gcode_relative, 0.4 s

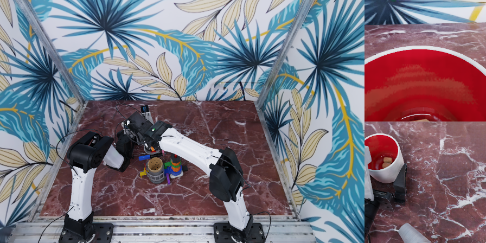R 362 69 214, 67 15 -73, 23 -97 0, 16. L 496 195 38, 97 1 -22, 1 -100 1, 94. Camera -109 -65 883, 62 -1 -78, 0 -100 1

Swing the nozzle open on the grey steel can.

T1 G91 G1 X8.3 Y1.6 Z-8.1 A-0.2 B0.2 C0.1 S11.5
T2 G91 G1 X0.0 Y0.0 Z0.0 A0.0 B0.0 C0.0 S94.4
